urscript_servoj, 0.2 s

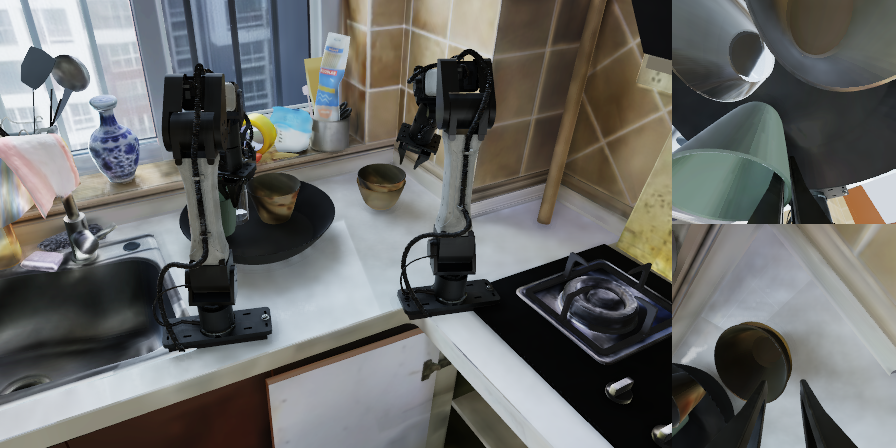R joints -9 99 79 -50 -10 19, 393 -264 323, 35 12 -93, -40 -88 -27, 33. L joints -9 97 77 -70 0 17, 300 183 309, 0 1 -100, -44 -90 -1, 5. Camera -756 150 898, 83 -16 -53, -19 -98 0
servoj([-0.1579, 1.7307, 1.3776, -0.8735, -0.1756, 0.3314]) # right
rq_move(165) # right
servoj([-0.1591, 1.6978, 1.3431, -1.2208, -0.0073, 0.3024]) # left
rq_move(240) # left

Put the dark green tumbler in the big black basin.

servoj([-0.1456, 1.7481, 1.3002, -0.7808, -0.1652, 0.3589]) # right
servoj([-0.1504, 1.7008, 1.2794, -1.1279, 0.0358, 0.3207]) # left
rq_move(255) # left
